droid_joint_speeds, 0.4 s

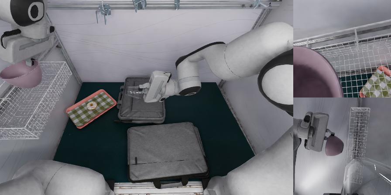R joints 11 11 12 -136 102 85 -18, 381 79 337, -25 94 22, 6 24 -97, 5. L joints -11 -26 18 -121 34 86 -35, 371 479 497, -20 42 -88, 97 -6 -25, 5. Camera -60 59 792, 65 -1 -76, -1 -100 0

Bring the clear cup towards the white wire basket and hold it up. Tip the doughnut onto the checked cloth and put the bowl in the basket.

[0.03, 0.03, 0.05, 0.00, 0.14, 0.01, 0.00, 1.00, 0.04, 0.00, 0.03, -0.01, 0.04, 0.09, -0.05, 1.00]
